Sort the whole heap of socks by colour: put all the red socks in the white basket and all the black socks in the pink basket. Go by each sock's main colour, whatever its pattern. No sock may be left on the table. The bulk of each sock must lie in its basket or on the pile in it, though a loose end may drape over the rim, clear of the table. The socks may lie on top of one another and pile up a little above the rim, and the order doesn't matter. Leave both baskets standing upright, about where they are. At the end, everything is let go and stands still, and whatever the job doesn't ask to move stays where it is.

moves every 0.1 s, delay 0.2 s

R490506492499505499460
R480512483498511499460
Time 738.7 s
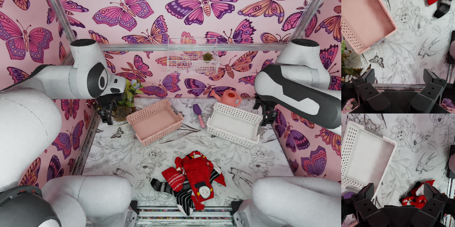C550 R596644365500600500498500400085e594560247 L441645367500600499502499400085e443559250

R473515477497513498460
R475514478498513498460
R476513479497513499468
R475514479497513499478
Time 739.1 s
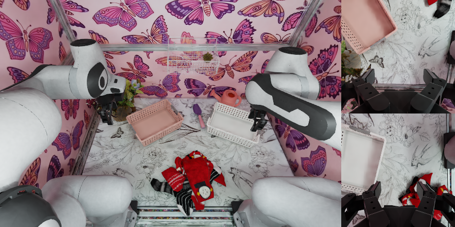C550 R589649359502600497482497402057e593562243 L441645367500600499502499400085e443559250

R475514479497513499487
R474514479498513498500
R475515478498514498500
R475514478498514498500
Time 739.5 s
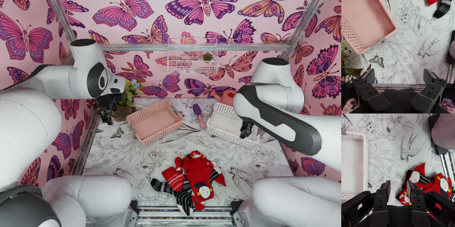C550 R578655350502600492463493407030e591564239 L441645367500600499502499400085e443559250

R475514479497513499500
R475514479497513499500
R475514479497513499500
R475514478498513498500
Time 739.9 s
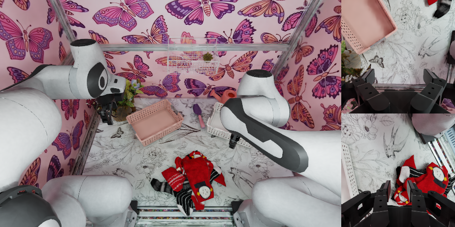C550 R568661341503599487445491417030e591566236 L441645367500600499502499400085e443559250

R474514478498513498500
R474515478497513499500
R475515479497513499500
R475515480497513499500e495501499
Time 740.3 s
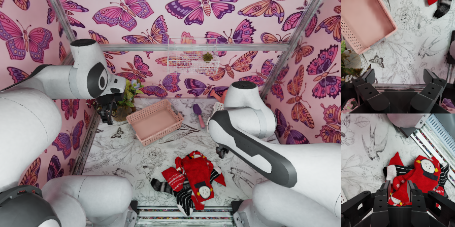C550 R557667332502599483429489430030e591568234 L441645367500600499502499400085e443559250

R474516480498513498500e494501499
R475517480498513498500
R476519481497513499500
R476521481497514499500
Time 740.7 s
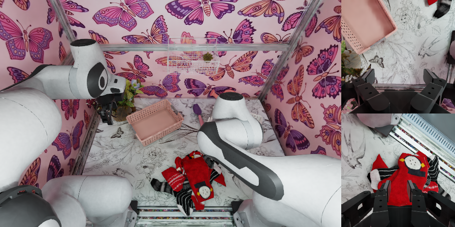C550 R547673324501598479417489446030e590568234 L441645367500600499502499400085e443559250

R487513490499508499500
R489513492499506499500
R489515492498508500500
R488519490498508499500e489495509
